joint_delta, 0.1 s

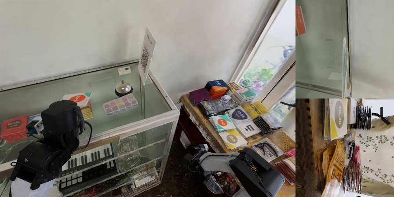R joints 35 96 34 -55 73 28, 227 -347 86, 46 -85 -26, 11 -23 97, 26. L joints -20 62 94 -54 -37 -101, 282 319 456, 90 32 -29, 29 5 96, 3. Camera -70 59 862, 69 -2 -73, -3 -100 0

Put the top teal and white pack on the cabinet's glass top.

R454609499445514655499 L507492467485482494497
